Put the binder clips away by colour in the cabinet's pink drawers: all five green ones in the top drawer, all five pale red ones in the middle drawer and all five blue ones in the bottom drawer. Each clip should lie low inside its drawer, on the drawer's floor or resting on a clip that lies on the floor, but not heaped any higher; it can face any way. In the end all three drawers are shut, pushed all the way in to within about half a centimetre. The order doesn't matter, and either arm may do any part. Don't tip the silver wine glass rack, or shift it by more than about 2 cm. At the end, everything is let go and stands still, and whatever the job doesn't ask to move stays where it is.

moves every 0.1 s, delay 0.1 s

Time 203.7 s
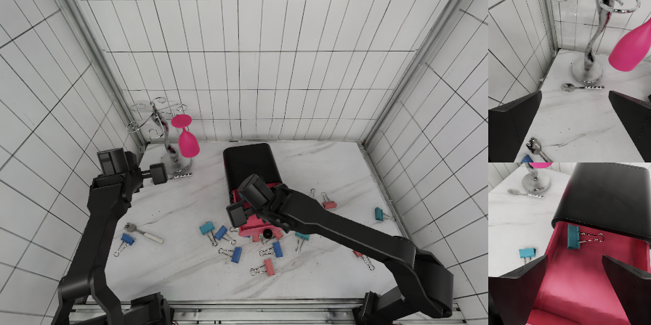C550 R503654338472574561591500542069 L409646361481561577597499525086

R593505523493532503500
R614508518492540505500
R606510505493538505500
R572507497495526504500
R530503496498511501500
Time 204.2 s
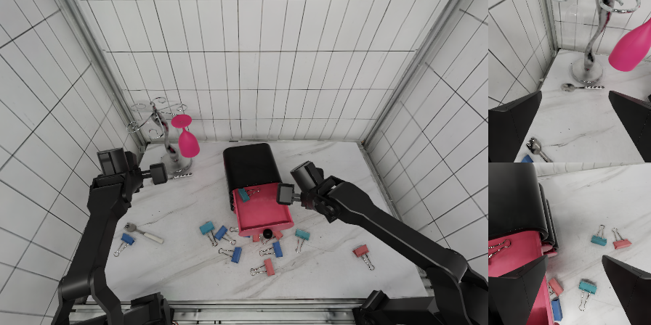C550 R547656345502580561599508488069 L409646361481561577597499525086

R506501498
hold
hold
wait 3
R504502503499503501500
R516508511498511503500
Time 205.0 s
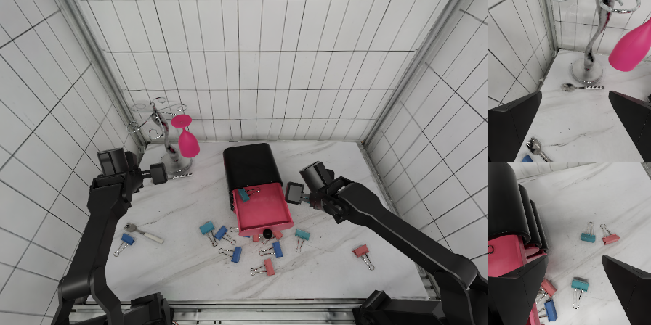C550 R551657344505580559598508482069 L409646361481561577597499525086

R533516520496523505500
R551524526494534508500
R567531528493543509500
R581536524493549510500
R588540516494553511500
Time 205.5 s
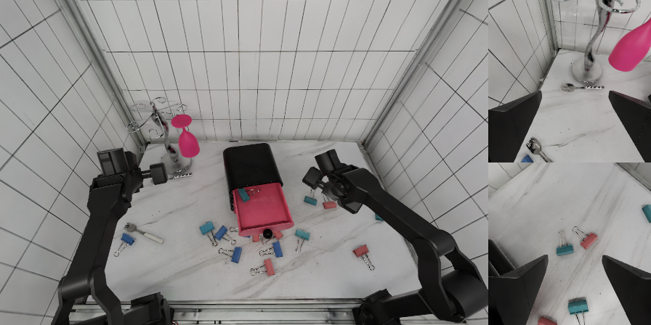C550 R574668355524586544574513434069 L409646361481561577597499525086

R592541506495554510500
R590540496496553509500
R582537487496549508500
R569533482498542506500
R551526482498532504500
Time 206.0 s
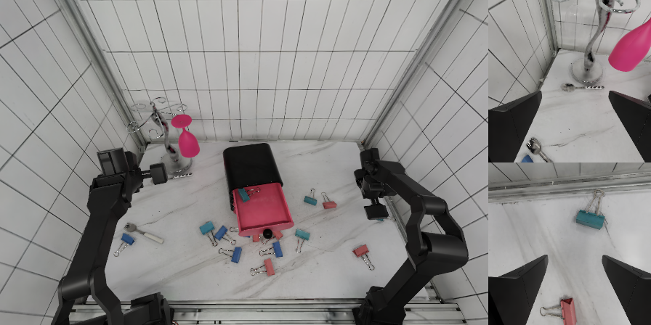C550 R617688354535593508492512401069 L409646361481561577597499525086

R530515488499519502500
R512505495500508501500
R502501500
hold
hold
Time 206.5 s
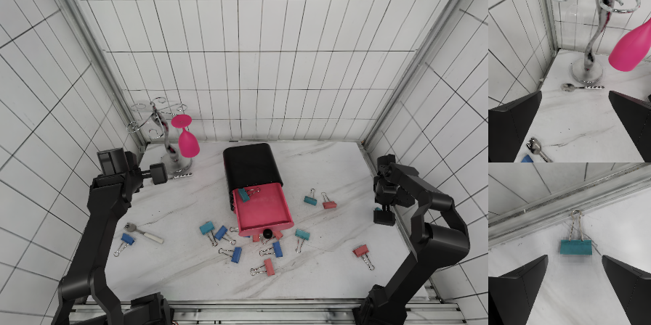C550 R628693350533594499468510406069 L409646361481561577597499525086

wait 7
R502506499
R504512499
R504514498
R504511499
R503510499
R502509500
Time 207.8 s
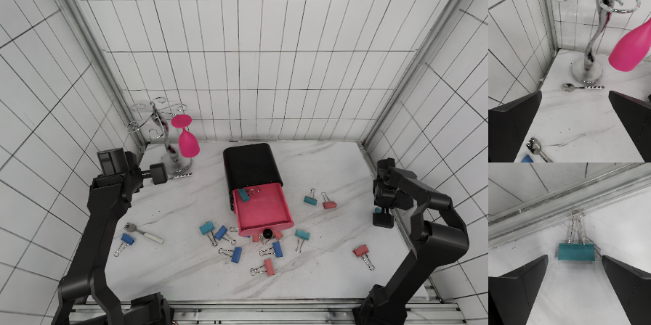C550 R629698350533594499468510406069 L409646361481561577597499525086

R502508500
R503508499
R502504500
R501501500500499500467
R499500500500499500467
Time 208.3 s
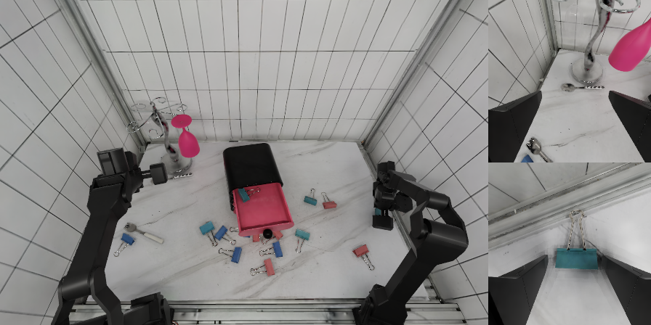C550 R630701349533594499468510406061 L409646361481561577597499525086

R499501500499500500482
R500501500499500500490
R501500500500500500490
R500500500500500500490
R499494499
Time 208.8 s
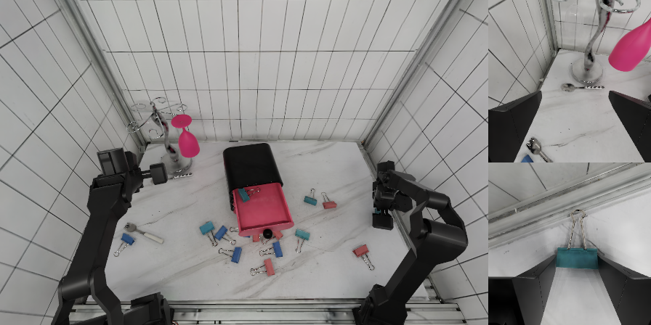C550 R630701350533594499468510406046 L409646361481561577597499525086

R500488499
R500485500
R500485501
R500487500
R500494500
